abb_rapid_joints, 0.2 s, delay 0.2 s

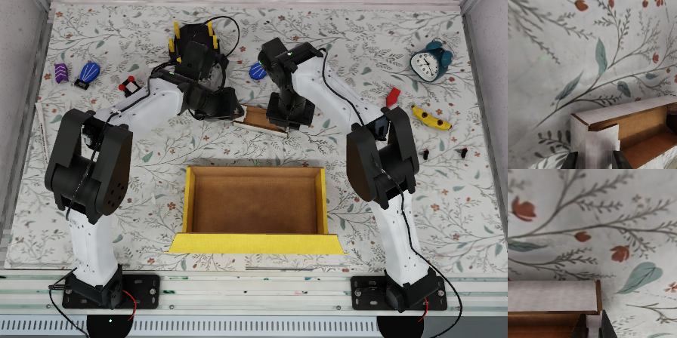R joints 30 137 115 -73 -2 43, 382 -78 16, -7 -2 -100, -22 -97 4, 8. L joints -23 123 83 -27 26 -21, 414 50 31, 17 -55 -82, -18 -83 52, 23. Camera -6 11 867, 31 -1 -95, 1 -100 1
T_ROB_R: MoveAbsJ [30.0,137.4,115.4,-72.7,-1.9,43.0], vmax, fine, tool0;
T_ROB_R: g_MoveTo 8.2;
T_ROB_L: MoveAbsJ [-22.7,122.8,83.4,-27.0,26.4,-21.4], vmax, fine, tool0;
T_ROB_L: g_MoveTo 23.0;

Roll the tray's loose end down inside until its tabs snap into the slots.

T_ROB_R: MoveAbsJ [30.2,137.0,114.6,-71.5,-2.2,42.4], vmax, fine, tool0;
T_ROB_R: g_MoveTo 1.1;
T_ROB_L: MoveAbsJ [-26.0,121.2,82.4,-26.0,16.2,-21.6], vmax, fine, tool0;
T_ROB_L: g_MoveTo 22.1;
